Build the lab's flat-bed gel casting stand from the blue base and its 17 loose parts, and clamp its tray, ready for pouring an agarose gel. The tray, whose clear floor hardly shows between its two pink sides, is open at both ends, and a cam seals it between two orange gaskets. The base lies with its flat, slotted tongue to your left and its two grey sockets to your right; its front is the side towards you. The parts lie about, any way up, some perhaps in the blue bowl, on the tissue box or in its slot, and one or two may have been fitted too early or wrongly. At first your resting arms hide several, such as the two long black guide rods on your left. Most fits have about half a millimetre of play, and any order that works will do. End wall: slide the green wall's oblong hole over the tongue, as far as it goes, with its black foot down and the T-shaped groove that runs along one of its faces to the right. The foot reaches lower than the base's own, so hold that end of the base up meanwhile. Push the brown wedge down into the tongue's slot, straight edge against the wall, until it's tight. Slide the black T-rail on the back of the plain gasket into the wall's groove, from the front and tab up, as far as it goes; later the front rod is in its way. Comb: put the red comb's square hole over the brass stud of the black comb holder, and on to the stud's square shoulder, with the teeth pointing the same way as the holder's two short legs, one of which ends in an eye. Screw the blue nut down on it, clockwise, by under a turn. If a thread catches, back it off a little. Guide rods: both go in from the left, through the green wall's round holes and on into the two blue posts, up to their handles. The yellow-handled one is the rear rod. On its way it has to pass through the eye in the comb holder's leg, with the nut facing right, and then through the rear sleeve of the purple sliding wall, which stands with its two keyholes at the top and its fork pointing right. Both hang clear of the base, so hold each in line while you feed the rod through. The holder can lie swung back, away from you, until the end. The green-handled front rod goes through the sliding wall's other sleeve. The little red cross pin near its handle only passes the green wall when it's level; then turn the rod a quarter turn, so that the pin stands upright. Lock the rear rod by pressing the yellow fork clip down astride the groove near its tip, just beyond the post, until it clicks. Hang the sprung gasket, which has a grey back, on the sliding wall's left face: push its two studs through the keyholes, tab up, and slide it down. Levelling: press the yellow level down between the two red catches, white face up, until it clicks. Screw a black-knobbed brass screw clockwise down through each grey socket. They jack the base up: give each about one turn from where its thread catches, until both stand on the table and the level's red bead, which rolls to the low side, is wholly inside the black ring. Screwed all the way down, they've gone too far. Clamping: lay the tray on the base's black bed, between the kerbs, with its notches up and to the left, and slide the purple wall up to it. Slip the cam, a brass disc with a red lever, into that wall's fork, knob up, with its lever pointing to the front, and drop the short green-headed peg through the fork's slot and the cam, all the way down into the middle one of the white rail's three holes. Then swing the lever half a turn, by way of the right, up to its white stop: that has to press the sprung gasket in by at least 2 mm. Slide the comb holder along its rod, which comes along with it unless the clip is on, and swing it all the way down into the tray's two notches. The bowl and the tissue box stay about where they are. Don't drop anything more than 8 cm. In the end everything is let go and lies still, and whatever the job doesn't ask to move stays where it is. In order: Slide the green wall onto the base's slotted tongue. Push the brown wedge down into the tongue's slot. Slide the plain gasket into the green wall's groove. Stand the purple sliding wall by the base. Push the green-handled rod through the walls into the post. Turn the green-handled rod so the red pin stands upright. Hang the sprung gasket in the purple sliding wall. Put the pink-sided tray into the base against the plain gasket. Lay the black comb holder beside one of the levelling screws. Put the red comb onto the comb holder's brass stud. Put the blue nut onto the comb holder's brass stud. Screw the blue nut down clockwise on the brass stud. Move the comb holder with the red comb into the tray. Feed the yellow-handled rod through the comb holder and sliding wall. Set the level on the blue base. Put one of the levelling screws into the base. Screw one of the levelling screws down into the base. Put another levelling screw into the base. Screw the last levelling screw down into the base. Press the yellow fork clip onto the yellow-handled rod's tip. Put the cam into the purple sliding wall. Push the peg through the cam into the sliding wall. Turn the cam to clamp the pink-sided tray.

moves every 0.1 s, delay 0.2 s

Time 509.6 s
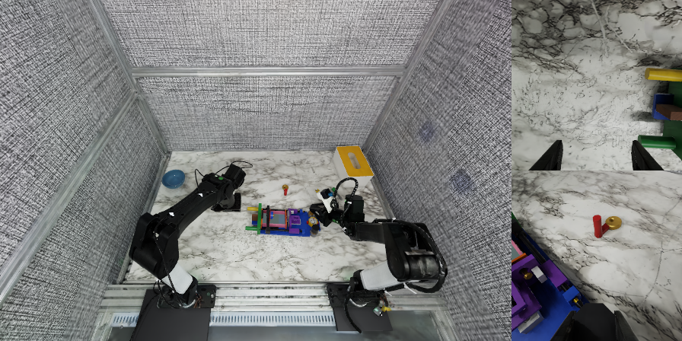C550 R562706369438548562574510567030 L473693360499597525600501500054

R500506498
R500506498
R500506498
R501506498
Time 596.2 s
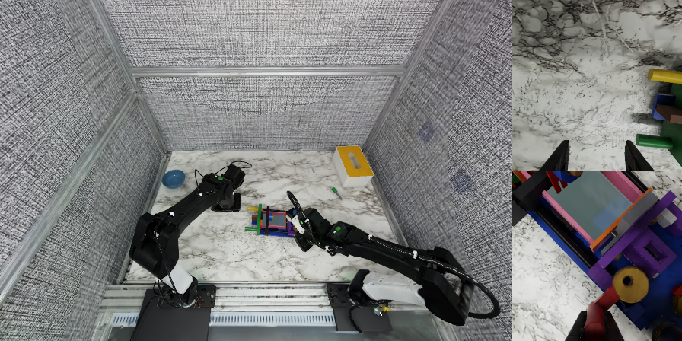C550 R540706336468587539578500563014 L472693360499597524600501500043

R498498503502501502490
R498500503
R499502503
R500504502
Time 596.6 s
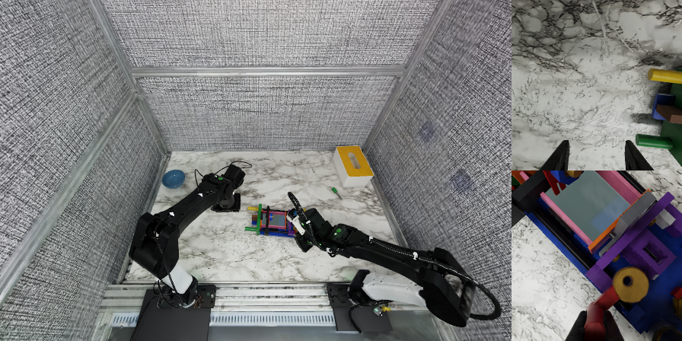C550 R540706336467585540578500563014 L472693360499597524600501500043

R500505501
R500503502
R499501503
R499500507
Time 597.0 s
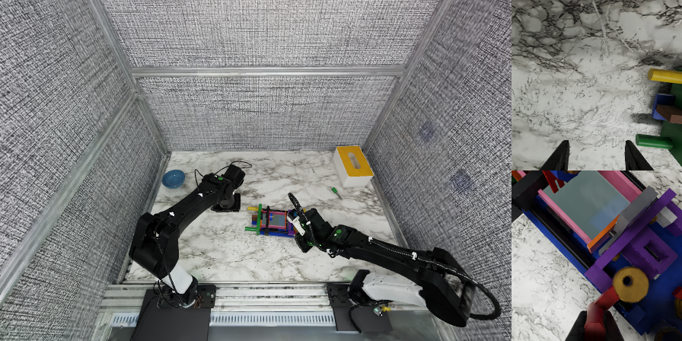C550 R540707336467585541578500563014 L472693360499597524600501500043

R499500511
R500500513
R501500514
R500500513
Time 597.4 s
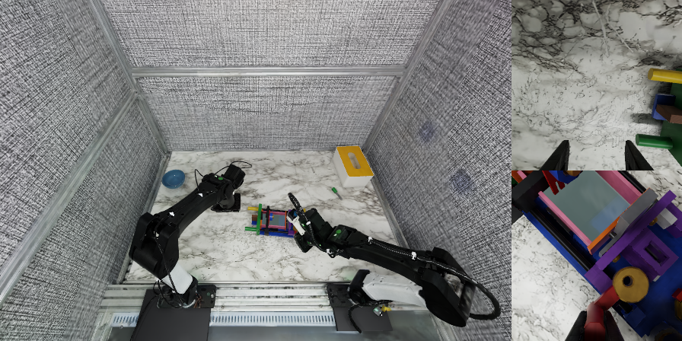C550 R540707337467585541578500563014 L472693360499597524600501500043

R500500511
R499500510
R499500510
R499500510
